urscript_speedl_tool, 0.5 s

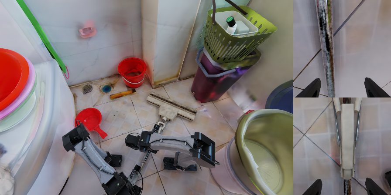R 25 859 235, 15 92 35, 89 3 -46, 70. L -75 879 -13, 21 97 -9, 88 -23 -42, 70. Camera 957, 0 84 55, 100 0 0

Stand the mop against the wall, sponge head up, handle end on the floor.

speedl(in_tool([0.000, 0.001, 0.000, 0.00, 0.01, 0.00]), a=5) # right
rq_move(64) # right
speedl(in_tool([0.000, 0.003, -0.001, 0.00, 0.00, 0.00]), a=5) # left
rq_move(64) # left
